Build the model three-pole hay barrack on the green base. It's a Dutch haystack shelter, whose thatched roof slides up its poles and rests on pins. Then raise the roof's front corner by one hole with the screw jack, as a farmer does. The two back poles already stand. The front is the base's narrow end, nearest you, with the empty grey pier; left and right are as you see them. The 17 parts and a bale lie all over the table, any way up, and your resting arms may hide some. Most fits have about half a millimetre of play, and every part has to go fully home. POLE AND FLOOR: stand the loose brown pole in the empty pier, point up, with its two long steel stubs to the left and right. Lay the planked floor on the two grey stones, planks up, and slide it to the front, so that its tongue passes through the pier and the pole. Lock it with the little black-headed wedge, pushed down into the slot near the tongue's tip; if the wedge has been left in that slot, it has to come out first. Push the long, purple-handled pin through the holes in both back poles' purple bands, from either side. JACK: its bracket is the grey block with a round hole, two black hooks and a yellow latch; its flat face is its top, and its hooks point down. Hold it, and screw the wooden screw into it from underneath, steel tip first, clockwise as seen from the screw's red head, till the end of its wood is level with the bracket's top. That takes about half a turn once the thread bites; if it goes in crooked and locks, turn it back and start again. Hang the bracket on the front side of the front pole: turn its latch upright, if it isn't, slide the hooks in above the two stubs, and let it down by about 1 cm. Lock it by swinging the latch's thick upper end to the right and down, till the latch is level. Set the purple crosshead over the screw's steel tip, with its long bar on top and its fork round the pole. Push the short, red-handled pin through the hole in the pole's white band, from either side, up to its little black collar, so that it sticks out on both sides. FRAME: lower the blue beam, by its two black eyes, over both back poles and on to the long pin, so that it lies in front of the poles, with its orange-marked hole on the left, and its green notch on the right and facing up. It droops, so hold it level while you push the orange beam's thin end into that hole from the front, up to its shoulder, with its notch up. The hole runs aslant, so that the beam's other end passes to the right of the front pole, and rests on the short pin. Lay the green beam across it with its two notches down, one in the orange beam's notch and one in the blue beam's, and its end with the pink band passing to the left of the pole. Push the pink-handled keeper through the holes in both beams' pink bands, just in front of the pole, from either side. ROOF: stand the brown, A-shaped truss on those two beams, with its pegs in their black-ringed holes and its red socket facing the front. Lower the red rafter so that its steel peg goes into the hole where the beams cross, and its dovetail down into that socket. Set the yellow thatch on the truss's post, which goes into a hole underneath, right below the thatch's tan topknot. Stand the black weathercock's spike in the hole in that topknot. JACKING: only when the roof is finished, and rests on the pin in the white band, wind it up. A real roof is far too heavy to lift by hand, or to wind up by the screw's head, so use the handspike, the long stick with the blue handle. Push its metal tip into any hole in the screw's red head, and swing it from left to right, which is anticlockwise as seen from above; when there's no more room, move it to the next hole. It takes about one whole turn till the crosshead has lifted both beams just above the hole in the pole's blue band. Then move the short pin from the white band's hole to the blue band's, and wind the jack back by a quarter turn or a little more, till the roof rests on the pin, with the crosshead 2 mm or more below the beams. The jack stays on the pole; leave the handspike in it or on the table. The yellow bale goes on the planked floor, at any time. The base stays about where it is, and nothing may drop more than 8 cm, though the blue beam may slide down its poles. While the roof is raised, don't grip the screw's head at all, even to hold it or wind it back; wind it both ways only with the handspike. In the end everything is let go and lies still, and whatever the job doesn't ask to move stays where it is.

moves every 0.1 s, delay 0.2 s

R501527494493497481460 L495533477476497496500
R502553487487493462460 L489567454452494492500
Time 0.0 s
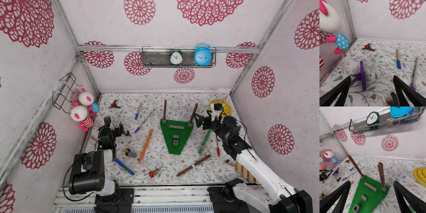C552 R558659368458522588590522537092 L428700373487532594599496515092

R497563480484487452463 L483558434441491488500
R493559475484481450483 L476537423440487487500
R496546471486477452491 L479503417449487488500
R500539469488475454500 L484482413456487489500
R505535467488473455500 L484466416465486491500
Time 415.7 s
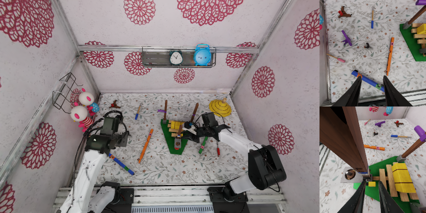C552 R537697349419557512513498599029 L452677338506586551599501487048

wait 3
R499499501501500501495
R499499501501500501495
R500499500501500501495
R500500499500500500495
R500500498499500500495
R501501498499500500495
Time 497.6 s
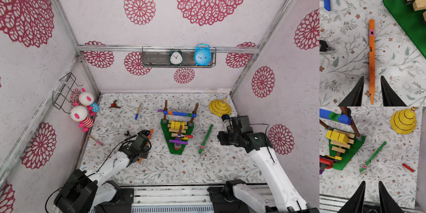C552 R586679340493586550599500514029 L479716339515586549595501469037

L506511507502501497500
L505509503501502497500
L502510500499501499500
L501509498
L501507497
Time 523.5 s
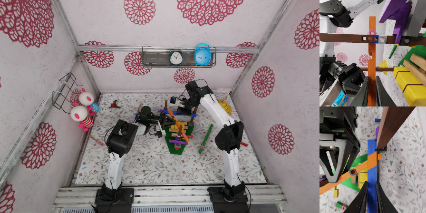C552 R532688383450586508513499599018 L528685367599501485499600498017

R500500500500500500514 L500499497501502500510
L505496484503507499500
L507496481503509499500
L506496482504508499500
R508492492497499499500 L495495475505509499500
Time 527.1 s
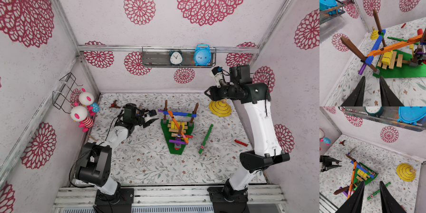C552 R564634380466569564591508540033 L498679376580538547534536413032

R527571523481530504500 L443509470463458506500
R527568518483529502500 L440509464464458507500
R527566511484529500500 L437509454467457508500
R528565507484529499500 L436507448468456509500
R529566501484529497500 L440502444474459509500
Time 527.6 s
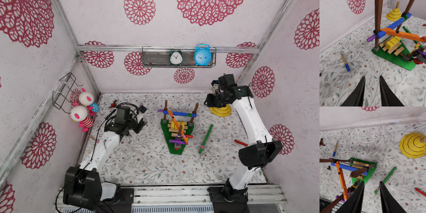C552 R572664384480587544598521504033 L478680365550565557573503432032

R530568496484529496500 L442496444479461509500
R530567488484528494500 L452493452485469508500
R530566483484527493500 L461491460489475507500
R527557481486523493500 L472494472492482506500
R525549481487519492500 L479496479494487505500
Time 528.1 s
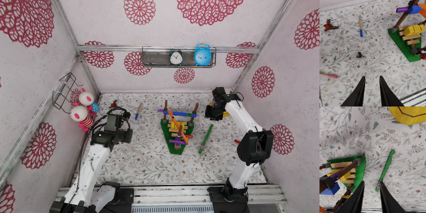C552 R580694378491598519594514469033 L458679345518583553596497472032

R520533487492514493500 L486495488497491504500
R516522491495511493500 L490493494499495503500
R513513495498508494500 L494492499501497502500
R511510497498505494500 L496492502
R511506499499504494500 L497492503
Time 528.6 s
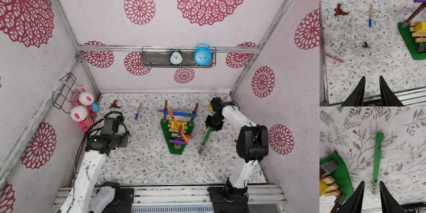C552 R585711369496600501587504451033 L453678337509587549599498486032

R510504501500503494500 L497493504
R510502502501503494500 L497493504
R510502502501503494500 L497494504
R510502502501503494500 L498497503
R510501503501502495500
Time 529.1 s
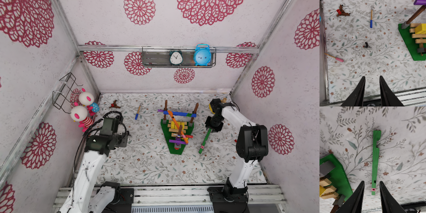C552 R586713368497600500586502449033 L452677337508586551599499487032

R508501502501502495500
R506501502501501497500
R503501501
hold
hold
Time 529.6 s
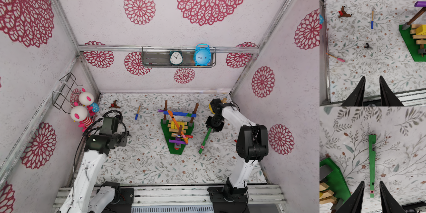C552 R588713369501600501585499448033 L452676338507586551599499488032

hold
hold
R497513505502500501509
R496526510504500501509
R496532507502500501500
R496531503501500501500
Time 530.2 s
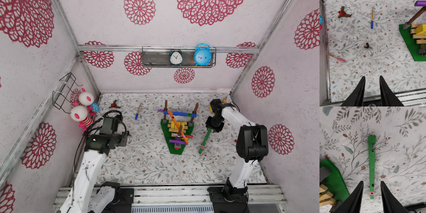C552 R588715369502600501585499448039 L452676338507586551599500487032

R495520504
R495512504
R496507504501499501500
R496507500
R496506499
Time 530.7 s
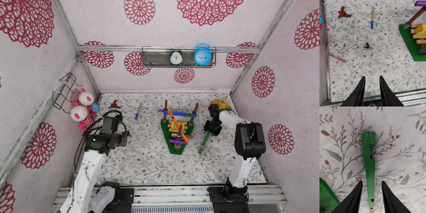C552 R589725369502600501585499447041 L452676338507586551599500487032

R496504499
R497502500
R496501500
R496501500
R497501500
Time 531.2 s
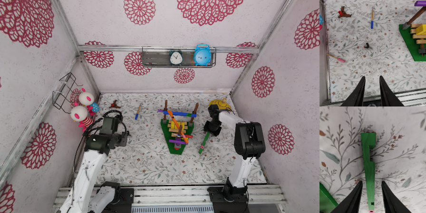C552 R589727368502600501585499447041 L452676338507586551599500487032

R497501500
R497501500
R497501500
R498501500
R498501500
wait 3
R499501500499500500460
R499501500499500500460
R501500498499500499480
R503500497499501499484
R503500497499501499484
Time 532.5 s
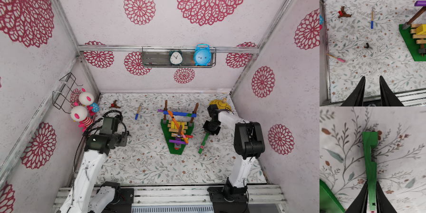C552 R587727369501600502585500447016 L452676338507586551599500487032

R503500497499501499484
R503500498
R503500498
R503500498
R503500498
R502500498
R502500498
R501500498
R502500498
R501500498
R502500498
R501500498
R501500498
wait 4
L510490517504508507500
L520480534508515514500
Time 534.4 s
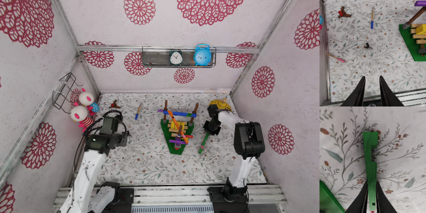C552 R587727369501600501585500447016 L452676338507586551599500487032

L540473546510522517500
L552472550512525517500
L562474546512525515500
L566477541513524514500
L570481533512523513500
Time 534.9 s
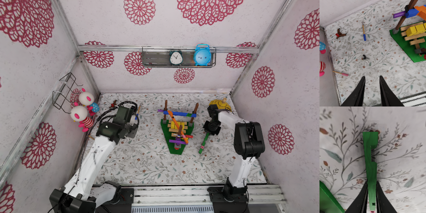C552 R588727369501600501585499447016 L467669352508583555592515464032

L574485527512522512500
L568489519511518509500
L562493513509516507500
L543495507507511506500
L530495506506507504500
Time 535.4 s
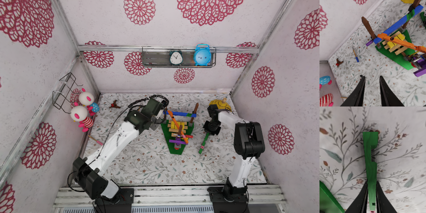C552 R588727369501600501585499447016 L498664362517578560573531439032

L519497503504504503500
L514499502503503502500
R498485503501502501490 L510500502
R497469506503504502490 L506501502
R496463515508508504490 L503500503
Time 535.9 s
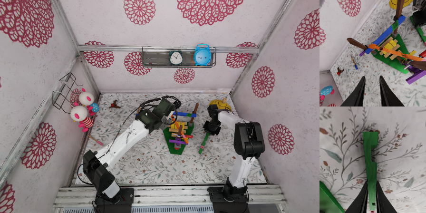C552 R588727368502600501585499447016 L509663363520576561565536433032

R495459532517511506490 L503500503
R494463538522513508490 L503500503
R495466541524514509490 L503500503
R495469543526515510490 L502500502
R495472542525514511490 L502500502
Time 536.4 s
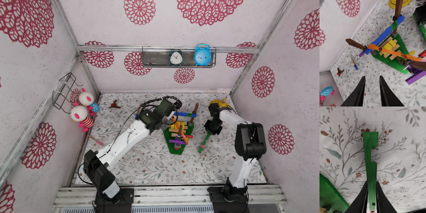C552 R589722368502600500580498439016 L509663363520576561565537433032

R494472541525514512490
R494470543526514512490
R494467544527514512490
R494464544528514512490
R494462545528513513490
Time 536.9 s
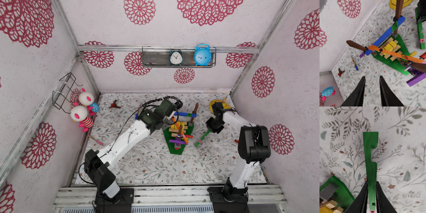C552 R590720374498599514567512427016 L510663364520576563564538434032

R495460544528513513490
R495457545529512514490
R495455545530511514490
R492451545531508515490
R490448546533506516490
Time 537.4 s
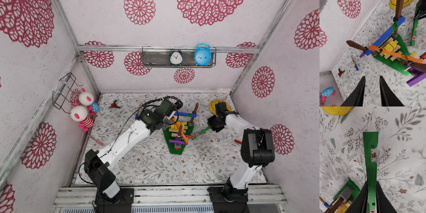C552 R591717380494595531552529420016 L510663364520575563564538434032

R487447541533502516490
R484447537533500516490
R482446533534497516490
R481444531534496516490
R481441528535495515490
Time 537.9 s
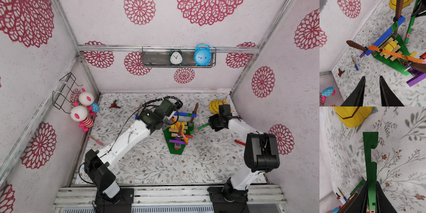C552 R589713385486586548540550423016 L510663364520575563564538434032

R481438527535494515490
R481435523536493514490
R481433521536492514490
R481433516536491513490
R481432513536490513490
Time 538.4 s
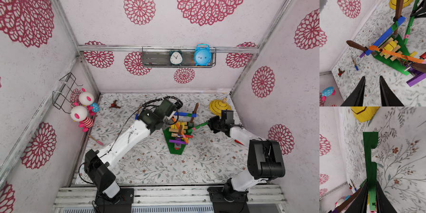C552 R585708384474573563532568435016 L510663364520575563564538434032

R483435509534490510490
R486437506533491507490
R485432511532491504490
R485426515533491502490
R483424518531492502490
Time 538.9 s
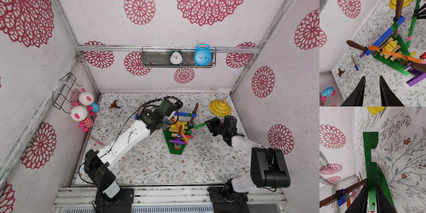C552 R581703380464557574527582449016 L510663364520575563564538434032

R482427515529492502490
R484437512525492502490
R486445511521493502490
R489451510519494502490
R489452510519494502490
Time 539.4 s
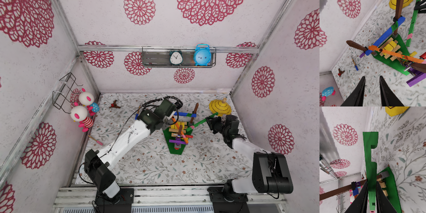C552 R579694382462547580528588462016 L510663364520575563564538434032

R489452510519494502490
R489452510519494502490
R490456509517494501490
R493463509514496501490
R496473508511498500490
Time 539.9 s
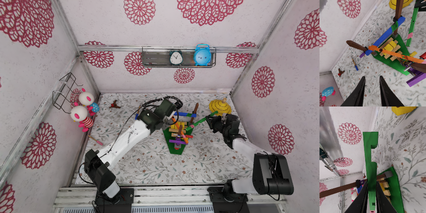C552 R578690382459542581528590468016 L510663364520575563564538434032

R499482506508499500490
R500491504504500500490
R501496502
R502499501
hold
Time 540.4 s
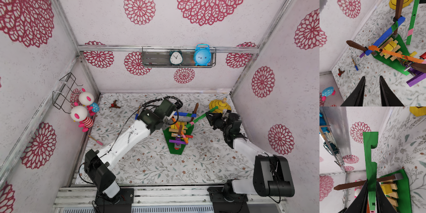C552 R576682384456532584528594478016 L510663364520575563564538434032

R502501500
R502501500
R502501500
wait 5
R497489501505499499490
R494476503511498498490
R492467503515497497490
R489462502517496497490
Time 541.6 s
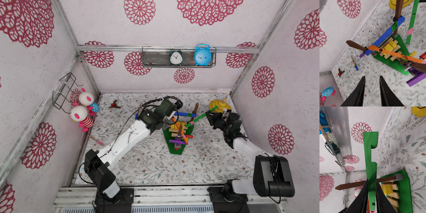C552 R576681384456531584528594479016 L510663364520576562564538434032

R488461500517496497490
R487463499517496497490
R487463498516496497490
R488464498516496497490
R489464497516497498490
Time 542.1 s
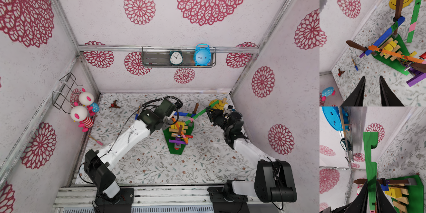C552 R573669384453518587530595496016 L510663364520576562564538434032

R489464495516497498490
R488464494516497498490
R489464493516497498490
R489464492517497498490
R490464492517497498490
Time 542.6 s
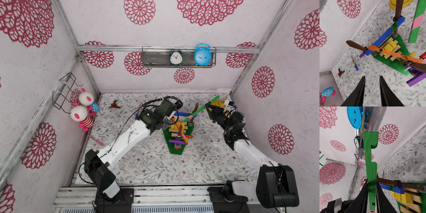C552 R569657382450505587530595512016 L510663364520576562564538434032

R489465490516497498490
R490464489516497498490
R489464488516497498490
R490465487516497498490
R489468486514496500490
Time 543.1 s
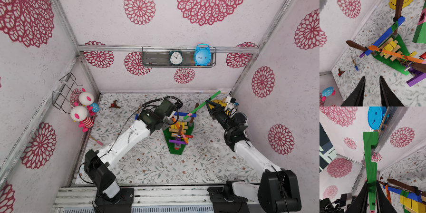C552 R565645378447491584530591529016 L510663364520576562564538434032

R488470485513495501490
R485481489508494502490
R481492494504493502490
R479506500499492502490
R479516505495492502490
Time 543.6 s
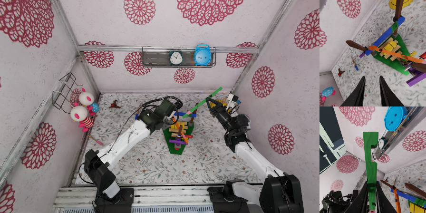C552 R561635374444479580528586542016 L510663364520576562564538434032

R480525509492492502490
R480528510491492502490
R479528508491492502490
R479527507491492502490
R479527505491492502490
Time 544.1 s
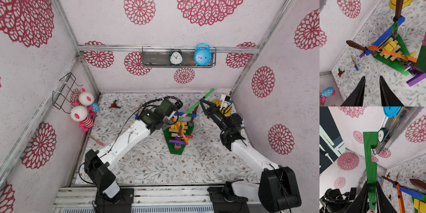C552 R554641375437483576522590538016 L510663364520576562564538434032

R479528505491492502490
R479528504491492502490
R479529503491492502490
R479527502492493502490
R478526501493492502490
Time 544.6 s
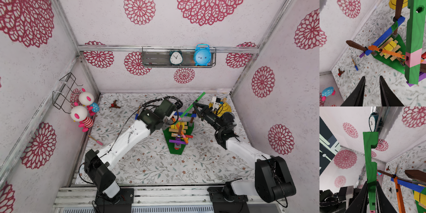C552 R547651377431492572518594528016 L510663364520576562564538434032

R481525501494493501490
R484525501496493501490
R490528502494495503490
R495533504492495504490
R495533498488495507490
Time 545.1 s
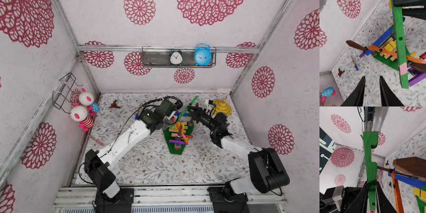C552 R541659378426497567515597521016 L510663364520576562564538434032

R495533491486494509490
R492524482487492510490
R491515480490492511490
R493517479492493508490
R495523479494493506490
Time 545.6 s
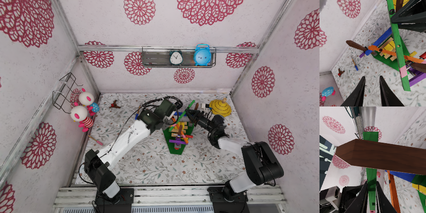C552 R540667377423498564505599510016 L510663364520576562564538434032

R500532484494496503490
R503535489494497501490
R504534494494499500490
R505531495494500499490
R504524496496500499490
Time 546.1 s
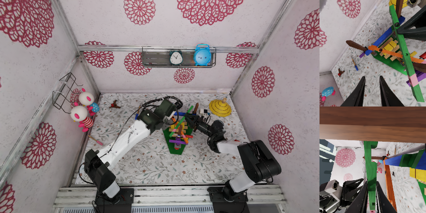C552 R539673371420498560499600503016 L510663364520576562564538434032

R504519497496500499490
R503515497
R503514497
R503514497
R502514497
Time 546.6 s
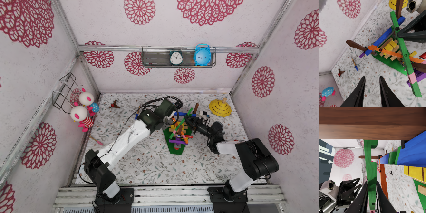C552 R539677371420499560500600501016 L510663364520576562564538434032

R502513498
R501508498
R500503499
hold
hold
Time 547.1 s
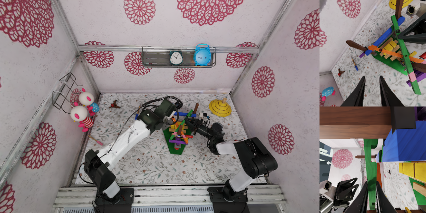C552 R540680370420502560500600498016 L510663364520576562564538434032

hold
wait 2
R500500500502500501490
R500499500503500501490
R500502500503500501490
R500503499
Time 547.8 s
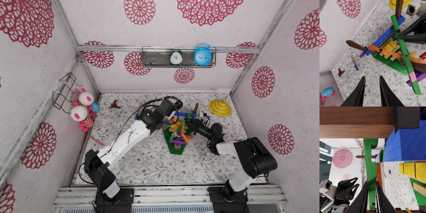C552 R540680370420501560500600499016 L510663364520576562564538434032

R500504499
R500506499
R499505500
R499506500
R499509500500500500490
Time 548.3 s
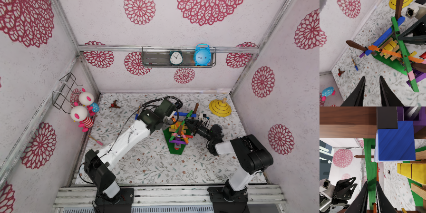C552 R540683370420499560499600500016 L510663364520576562564538434032

R500512499498500500490
R500511499
R500510499497500499490
R499506500
R499505500
